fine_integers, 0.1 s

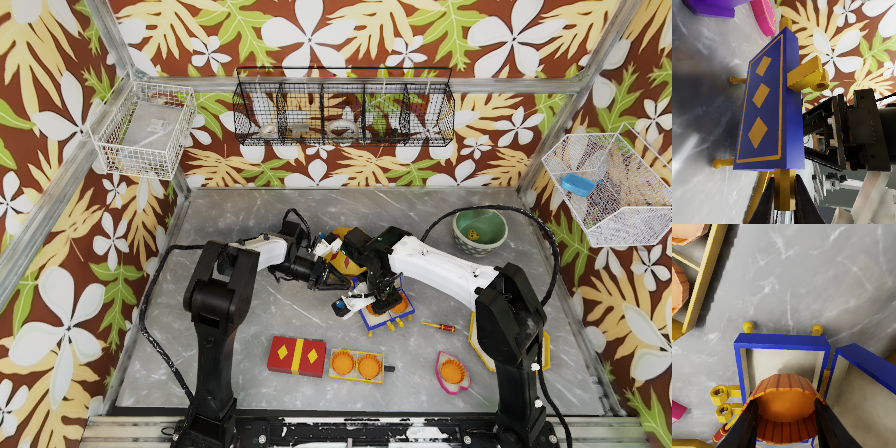R 276 -40 80, 0 -3 -100, 90 44 -2, 38. L 321 37 100, -27 -94 -21, -28 -13 95, 14. Camera -117 59 888, 63 0 -78, 0 -100 0
27603,-4017,8036,16579,26524,-430,3825,32083,3732,9974,17254,-4553,-270,1385

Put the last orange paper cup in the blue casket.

27512,-3804,6715,16557,26431,-373,4584,32102,3716,9994,17251,-4559,-263,0
